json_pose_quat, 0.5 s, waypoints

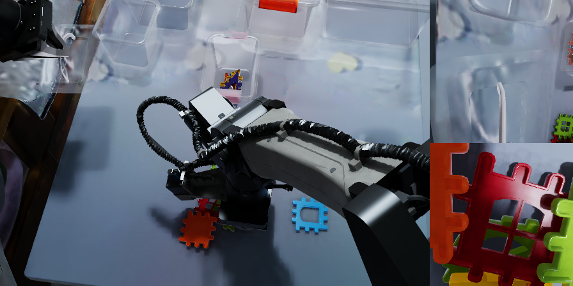R 280 -6 13, -1 0 -100, 99 -14 -1, 49. L 463 266 173, 22 -40 -89, -2 -91 41, 5. Camera 22 6 726, 46 5 -88, 3 -100 -4
{"right": {"position": [0.280, -0.006, 0.013], "rotation": [0.002, -0.754, -0.657, 0.002], "gripper": 0.049}, "left": {"position": [0.463, 0.266, 0.173], "rotation": [0.209, 0.971, 0.014, 0.111], "gripper": 0.005}}

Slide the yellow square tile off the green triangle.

{"right": {"position": [0.310, -0.043, 0.017], "rotation": [0.000, -0.754, -0.657, 0.007], "gripper": 0.044}, "left": {"position": [0.463, 0.266, 0.174], "gripper": 0.000}}
